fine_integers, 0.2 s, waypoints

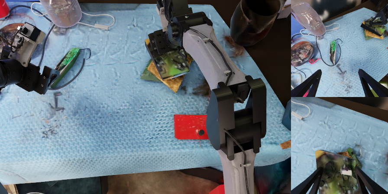R 549 -79 90, 46 10 -88, 31 -95 5, 78. L 410 260 171, 59 -36 -72, -50 -87 2, 91. Camera -2 6 847, 44 -2 -90, 0 -100 2
54889,-7888,9000,-29828,-4899,-7631,7780,40974,26033,17142,26445,-6923,10493,9097

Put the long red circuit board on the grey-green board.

54682,-7905,10036,-29834,-4907,-7629,7778,40962,26007,17152,26430,-6926,10478,9166
